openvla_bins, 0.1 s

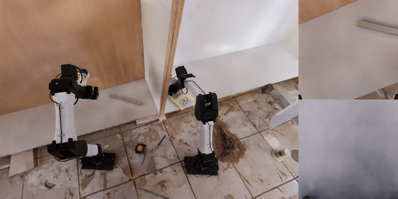R 167 -74 1122, -28 21 94, 76 -54 35, 88. L -330 -29 821, 3 10 99, 100 5 -3, 95. Camera 992, 1 -54 -84

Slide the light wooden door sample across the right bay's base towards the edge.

129 130 127 128 128 128 238 128 128 128 128 128 128 255
